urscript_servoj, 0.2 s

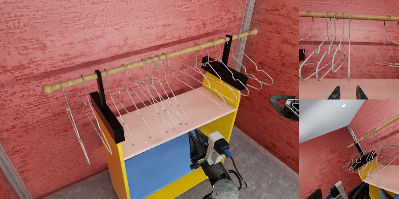R joints -6 63 76 26 -52 64, 269 -192 586, 55 75 38, 81 -36 -46, 70. L joints -52 97 76 61 -43 28, 372 15 478, 88 -2 47, -4 -100 3, 21. Camera -2 351 952, 73 -37 -57, -47 -88 -3
servoj([-0.0974, 1.0914, 1.3295, 0.4517, -0.9152, 1.1093]) # right
rq_move(65) # right
servoj([-0.9111, 1.7011, 1.3337, 1.0694, -0.7569, 0.4836]) # left
rq_move(197) # left

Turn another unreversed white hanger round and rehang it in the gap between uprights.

servoj([-0.0946, 1.0883, 1.3287, 0.4522, -0.9137, 1.1051]) # right
rq_move(63) # right
servoj([-0.8944, 1.7096, 1.3602, 1.0386, -0.7443, 0.4679]) # left
rq_move(198) # left
